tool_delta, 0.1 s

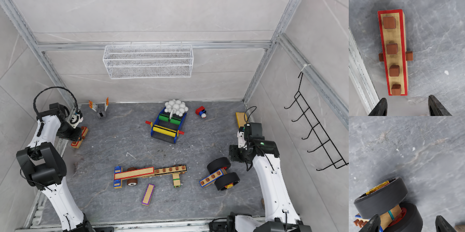R 299 736 347, 4 94 34, 99 0 -11, 62. L -508 831 487, -5 98 17, 98 8 -18, 47. Camera 912, 2 79 61, 100 -2 0

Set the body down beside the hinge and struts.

R500500500500500500499 L502485507504500495501
